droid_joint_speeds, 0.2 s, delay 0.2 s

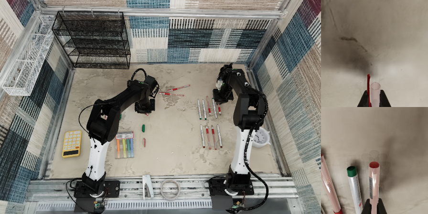R joints -2 131 108 -67 -2 0, 444 -318 26, -1 3 -100, -3 -100 -3, 8. L joints -29 124 99 -59 3 -29, 381 86 37, 4 -8 -100, -1 -100 8, 12. Camera -142 30 980, 51 -2 -86, -2 -100 1

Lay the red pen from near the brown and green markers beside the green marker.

[0.01, -0.03, -0.05, 0.05, 0.02, 0.01, 1.00, 0.01, -0.02, -0.02, 0.02, 0.02, -0.02, 1.00]
